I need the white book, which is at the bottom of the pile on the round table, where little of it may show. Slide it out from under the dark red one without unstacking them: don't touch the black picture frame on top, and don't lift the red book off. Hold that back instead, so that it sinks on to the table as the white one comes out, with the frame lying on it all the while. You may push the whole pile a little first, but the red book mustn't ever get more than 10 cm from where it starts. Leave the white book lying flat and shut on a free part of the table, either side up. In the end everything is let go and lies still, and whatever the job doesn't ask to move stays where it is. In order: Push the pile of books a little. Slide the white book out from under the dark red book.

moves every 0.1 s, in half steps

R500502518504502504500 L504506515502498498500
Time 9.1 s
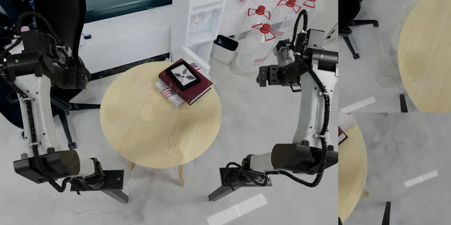C561 R594649366500588547600500500094 L416650366502586551600499498094

R500504534507506509500 L511512529506494499500
R499512584516512522500 L531530568513488493500
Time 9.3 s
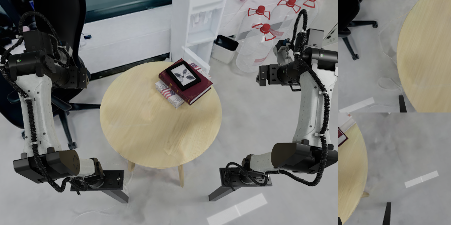C561 R594650368499588547600501499094 L417651367503586551600498498094

R498516627524518533500 L547544602521480488500
R496522665531522546500 L564552626530474483500
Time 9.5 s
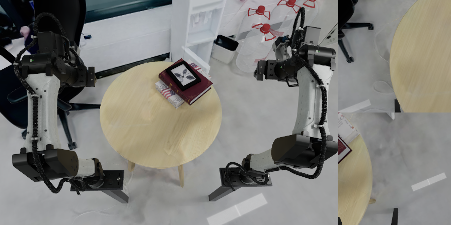C561 R594653377495586550599509495094 L423657373504585553600495500094

R495522683538526553500 L575550639537466478500
R495520691544526559500 L589544635542464470500
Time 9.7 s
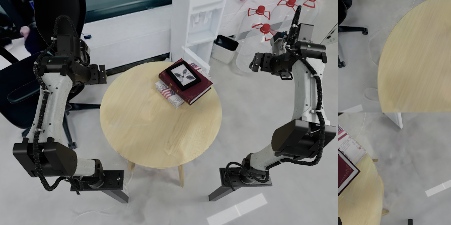C561 R594657390488583555597521490094 L430664382506582557599490504094

R494516693545526563500 L600538630546462465500
R494518693546522570500 L612536613547460457500
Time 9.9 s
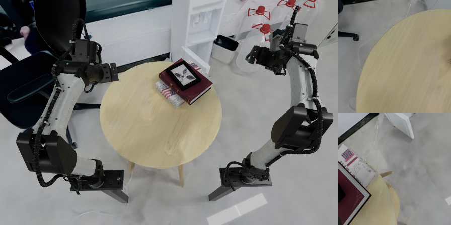C561 R593662403480576562592536485094 L439670389508578563598483509094

R493522690546520574500 L622534600548462451500
R488534680543514579500 L632530581547462443500
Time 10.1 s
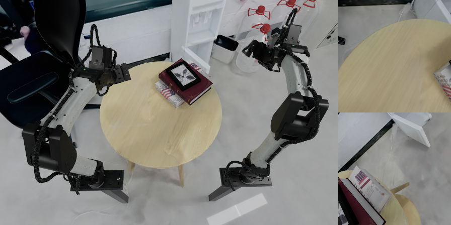C561 R593668416472567569583553483094 L450676394511572568595472514094

R485538671543508585500 L635526568547464437500
R477550648540500589500 L640522546544466429500
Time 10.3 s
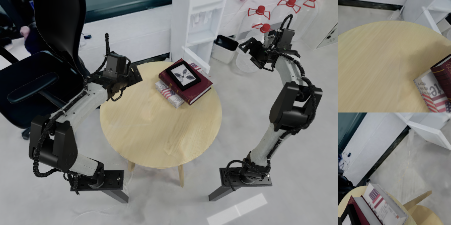C561 R591676429462556574570569483094 L462683396516566574590459517094

R471556628538492591500 L642520530543468424500
R462572588532482590500 L638518506538470416500
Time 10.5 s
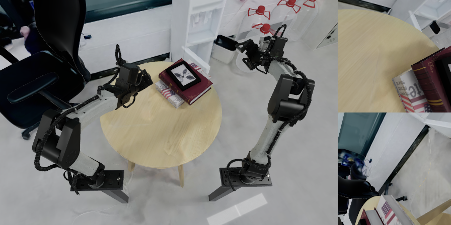C561 R589686438451543576553584486094 L474689396522558578582445518094

R453580559530474588500 L636514489534472409500
R444586514523466579500 L624512470527476402500
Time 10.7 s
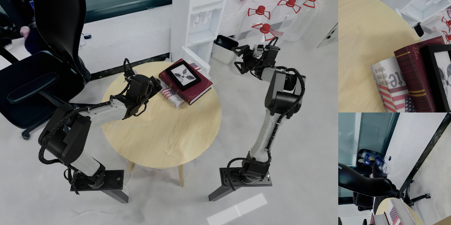C561 R586698442440529575533594489094 L485695392529551581570431519094

R440588483518460570500 L617506459524478398500
R436574457516460554500 L598506453519482400500
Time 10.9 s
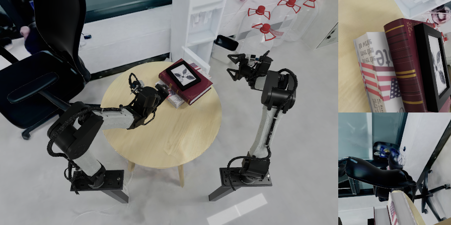C561 R581710440431518570515598490094 L495701386536544582554418519094

R434564444515460542500 L584504451515484401500
R438546445515466528500 L560504471514486415500
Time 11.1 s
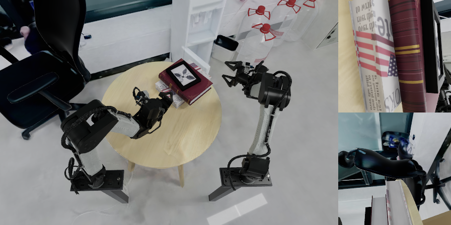C561 R579716438426511566506599491094 L500705382541538583542411520094

R441536451514472520500 L544502487512488427500
R448520464513480512500 L526490505512488447500
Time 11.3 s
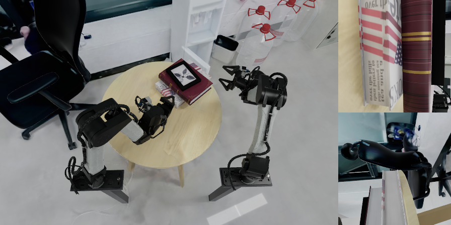C561 R574721434421504561500600493094 L505711379545531584525406521094

R457514473511486507500 L513482512512490461500
R474506483508492503500 L507470509511492473500
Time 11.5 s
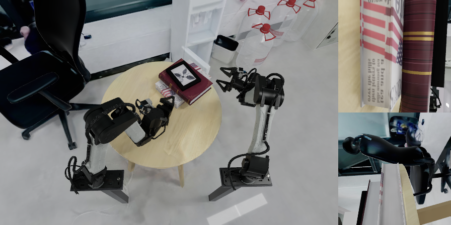C561 R572721432419502559499600494094 L505711380545527585519404521094

R485504488506496501500 L503472506510494481500
R491506491 L502478504508496487500
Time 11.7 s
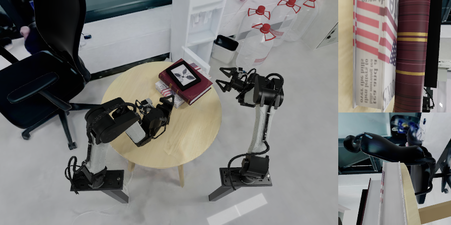C561 R571721432419501559499600496094 L506709380546523586514403519094

R493508491 L500486502507496491500
R493508493 L500492502505496494500
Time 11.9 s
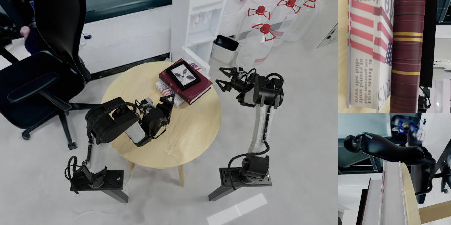C561 R571721432419501559499600497094 L506708381546522586513402518094

R493508493 L498494502502496496500
R493510493 L500494500
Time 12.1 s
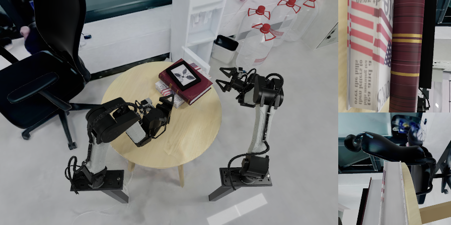C561 R571721432419500559499600498094 L506708381545521587512402518094

R493510493 L500496500
R494508495
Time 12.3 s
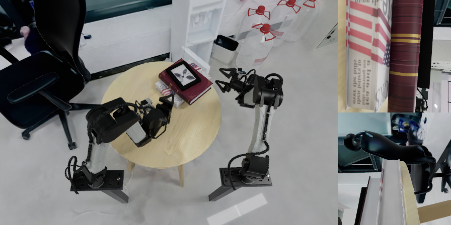C561 R570722431419500558498600497094 L506708381545520587511402517094

R496504498
hold
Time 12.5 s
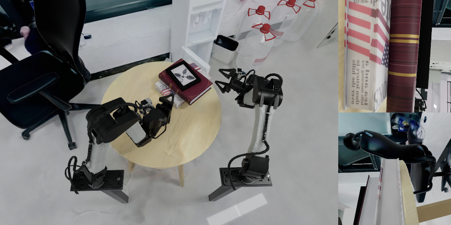C561 R570722431418500558498600497094 L506707381545520587511402517094

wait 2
R500498502 L503502506
L505504513
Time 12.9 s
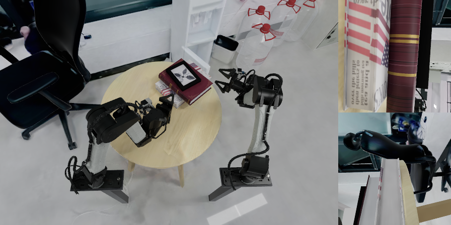C561 R570722431418500558498600497094 L506708381545520587511402517094

R496494504 L513504528
R493492505 L521502543
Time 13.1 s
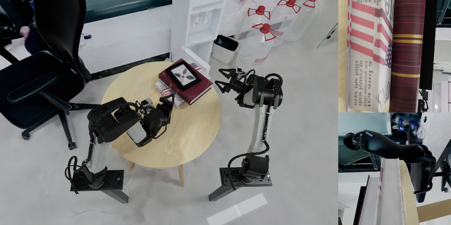C561 R569722431418500557498600497094 L507708382545520587511402517094

R489488509 L530496552
R491486511 L528500555
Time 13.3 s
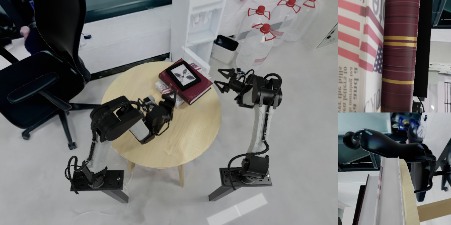C561 R568722431418500557498600497094 L509707386544518588509402516094

R492482513 L528508554
R494480513 L530514552495506506500
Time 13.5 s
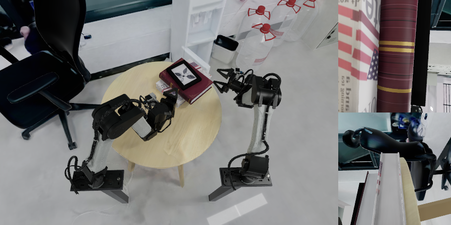C561 R567722431417500556498600497094 L511707389543518588508402516094

R498478516 L532512552495506506500
R498478516 L530510552497506506500
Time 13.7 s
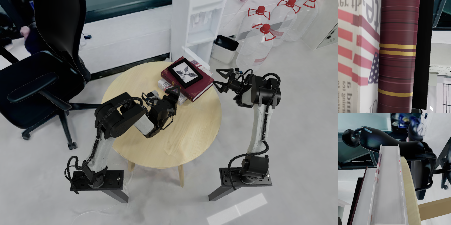C561 R566722431417500555498600497094 L513707393543518588508402516094

R502476516 L525510543497506506500
R504476519 L518510534497506506500
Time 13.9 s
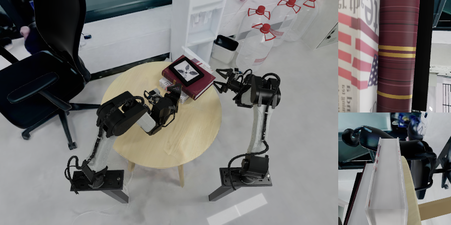C561 R566722430417500555498600497094 L515707395544517588508402516094

R506476519 L510510521497506508500
R506476519 L503508512497506508500
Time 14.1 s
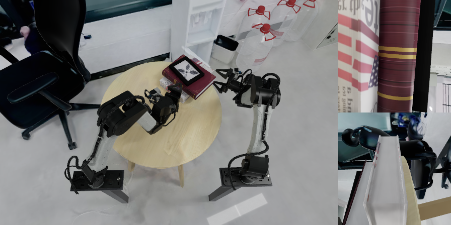C561 R566722430417501555498600497094 L516707396544517588508402516094

R506474519 L499506506497506506500
R506474519 L498502502497506506500
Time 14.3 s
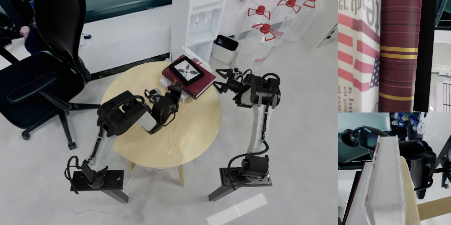C561 R566723431417501555498600495094 L516707396544518588508402516094

R506474517 L498502502497504506500
R506470517 L496502502497504506500
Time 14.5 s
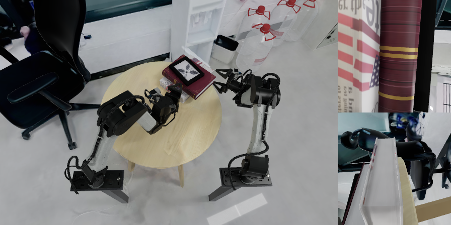C561 R566723431417502556498600494094 L516707396544518588508402516094

R504468515506502499500 L496502502497504506500
R505470511506502499500 L496502502497504506500
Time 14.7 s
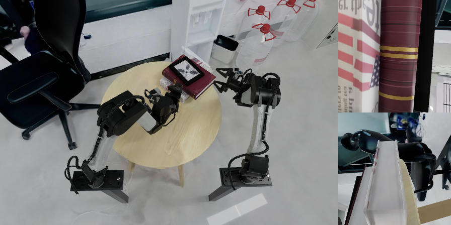C561 R566721432418501557498600495094 L516707396544518588508402516094

R503476506506500499500 L496502502497504506500
R500490500 L496502502497504506500
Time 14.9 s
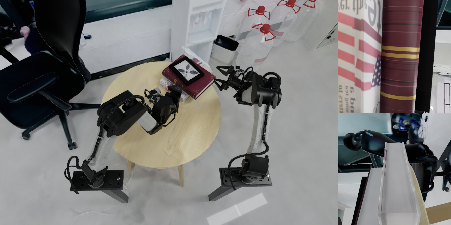C561 R566719433418501557498600497094 L516708396544519588509402517094

L496500502499504506500
R500504498 L498496502
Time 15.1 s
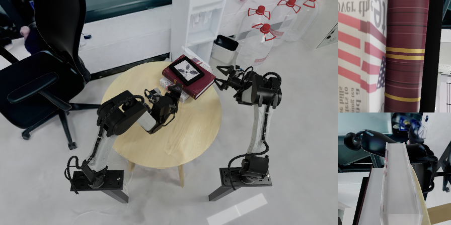C561 R566719433418501557498600497094 L515709396544521587510402518094

R500504498 L500490500
R500504498 L502488500
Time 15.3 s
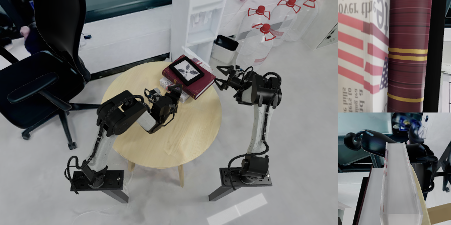C561 R566719433418501557498600497094 L515710396545521587512402518094

R500504498 L500486500
R500504498 L500488502
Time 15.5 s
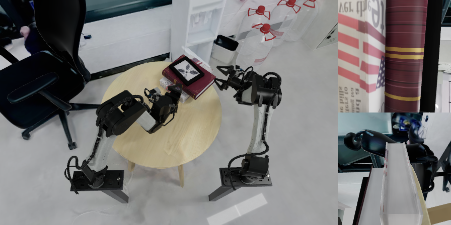C561 R566719433418501557498600497094 L515709396545521587512402517094

R500504498 L500492502
R500504498 L500496502
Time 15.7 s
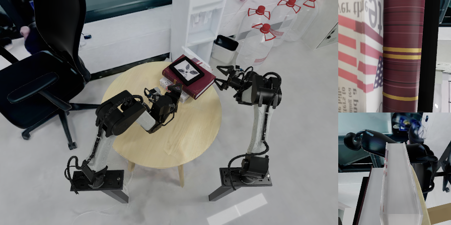C561 R566719433418501557498600497094 L515708396545521587512402517094

R500504498
R500504498
R500504498
R500504498
R500504498
R500504498
R500504498
R500504498
hold
R500504498
hold
R498504500 L499496488
R496504500 L497496475
R494502499 L506496448
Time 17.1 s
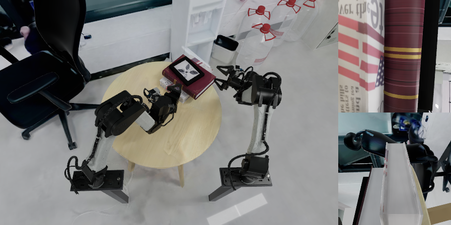C561 R566719433418501557498600497094 L514708395545521587512402517094

R492502501 L516496429502496496500
R484502502500496500500 L541494420505494494491
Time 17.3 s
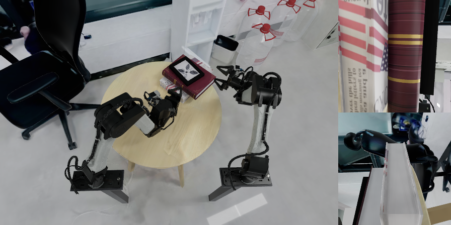C561 R566719433418501557498600497094 L516709389546521586513402517092

R474502501 L553494425505490492491
R465500504500492500500 L559494462507484491489
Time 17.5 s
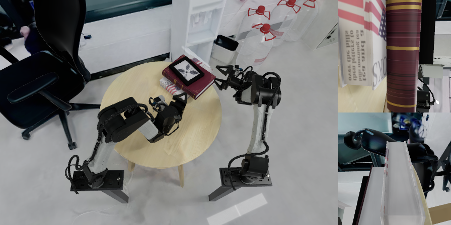C561 R565718433417500556499600497094 L522707382547519586513402515084

R459502505500492500500 L563500495509480491493
R459502507498492500500 L562508539509480491491
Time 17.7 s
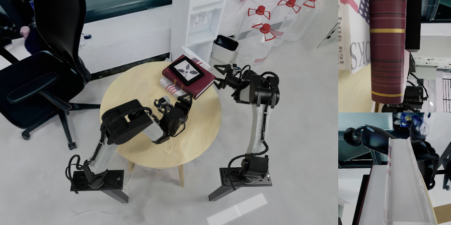C561 R563717434416500555499600499094 L526704382546515588509401512079

R461508506496492502500 L552530558509484495494
R465514504494492501488 L535538560506488499493
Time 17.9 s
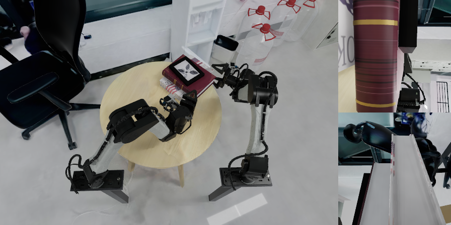C561 R559716434415499552499600500091 L533704387543510590505401509073

R469516505494494501488 L526538559506490501500
R475522503490494501486 L512532550504492502500
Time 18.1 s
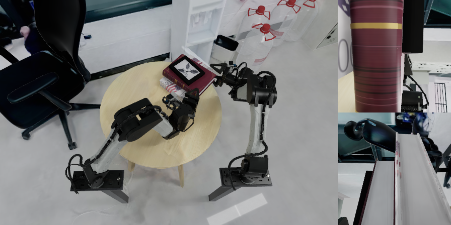C561 R557715435414498551499600502083 L535704390542509590504400508070

R480526500488496501491 L508530537504494502500
R486528498488498503487 L504532521506496503491
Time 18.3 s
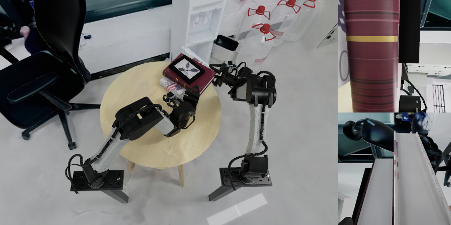C561 R556715435414499551499600500073 L536704394541507591503400506068

R488524499492498501491 L505538511510498501491
R492522499494498501489 L503536508508498501493
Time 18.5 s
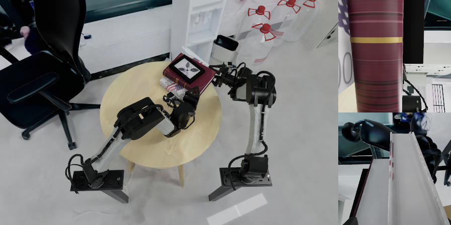C561 R556716435414500551499600498065 L536705394541505591503400504061

R492516497498498500493 L503528508508498499500
R492514497498498500460 L503524508504498500460
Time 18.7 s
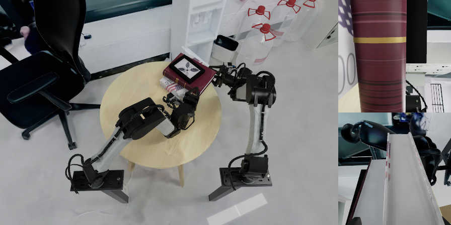C561 R557717435414501552498600496052 L536706394541504591503400503049

R492510497500498500460 L503522508502498500460
R492508497502498500460 L503520506500498502461
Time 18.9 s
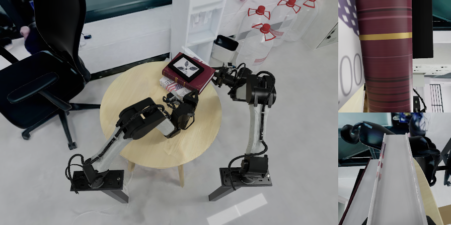C561 R557717435415501552499600496040 L535705395540502592501400502013

R492508497502496500461 L506524505498498504480
R489506495502494500461 L504534504495500508495
